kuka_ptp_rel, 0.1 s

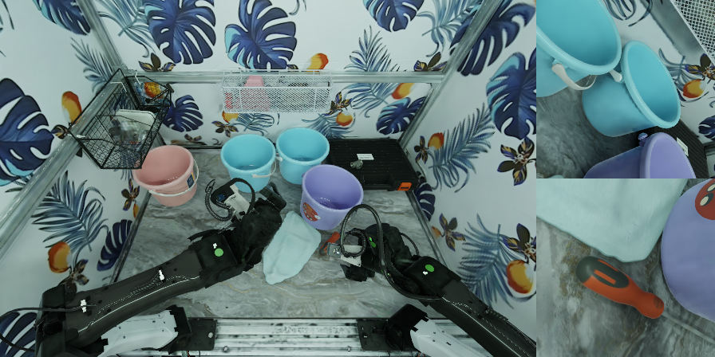R joints 30 46 32 -37 1 -53, 210 -187 129, 53 30 -79, 85 -21 49, 94. L joints -52 69 56 -13 -49 -72, 288 77 300, 95 -11 -30, 17 -63 76, 94. Camera -56 59 807, 63 0 -78, 0 -100 0

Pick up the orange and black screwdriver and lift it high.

R: PTP_REL {A1 1.29, A2 2.42, A3 1.57, A4 -1.03, A5 0.59, A6 -2.41}
L: PTP_REL {A1 -0.65, A2 0.35, A3 0.44, A4 -0.02, A5 -0.17, A6 -2.60}
